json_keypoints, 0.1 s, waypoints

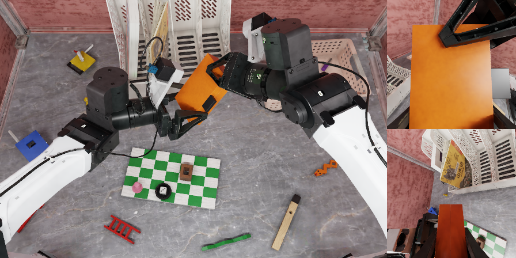R 386 -46 307, 53 63 -57, 12 -72 -69, 32. L 349 3 248, 34 -90 -26, -88 -40 25, 80. Camera 12 -6 847, 42 1 -91, 2 -100 -1
{"right": {"points": [322.6, -121.6, 374.8, 382.9, -27.1, 324.6, 389.3, -64.5, 289.0]}, "left": {"points": [308.3, 111.5, 279.2, 304.9, -17.1, 260.4, 393.2, 23.1, 235.7]}}

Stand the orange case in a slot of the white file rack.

{"right": {"points": [322.3, -120.9, 374.0, 384.8, -37.7, 313.4, 387.3, -52.0, 299.7]}, "left": {"points": [309.3, 111.7, 278.5, 298.6, -19.7, 262.0, 399.9, 25.2, 234.2]}}
